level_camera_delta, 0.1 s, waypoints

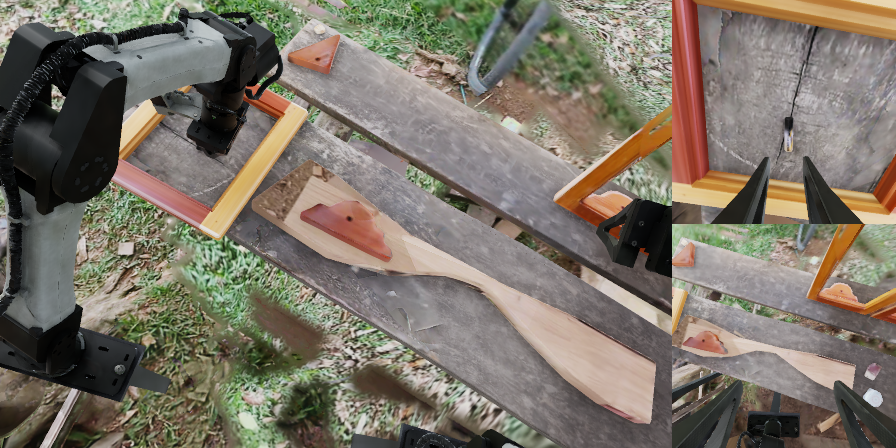R 428 397 180, 11 86 49, 97 1 -23, 94. L -103 673 435, -17 98 4, 31 1 95, 33. Camera 712, 15 90 40, 99 -17 0

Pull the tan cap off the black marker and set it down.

R500500500 L501518501500499500499
